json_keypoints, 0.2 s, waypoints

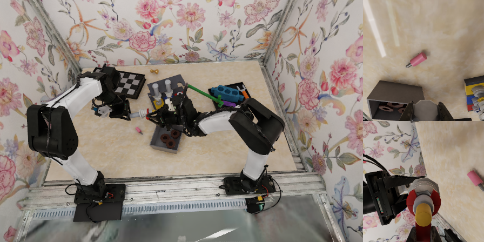R 273 90 150, 31 90 -32, -25 -24 -94, 15. L 306 194 119, 2 -26 -97, 100 0 2, 27. Camera -183 -39 834, 53 0 -85, -5 -100 -3
{"right": {"points": [236.4, -18.2, 188.2, 277.5, 93.8, 166.7, 268.9, 85.3, 134.1]}, "left": {"points": [304.4, 224.5, 234.7, 330.0, 193.9, 119.1, 282.8, 193.8, 118.4]}}

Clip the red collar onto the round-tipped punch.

{"right": {"points": [230.8, -17.5, 189.5, 272.4, 96.9, 175.1, 260.1, 84.7, 128.4]}, "left": {"points": [305.3, 225.3, 234.4, 316.3, 193.9, 118.7, 296.3, 194.2, 118.5]}}
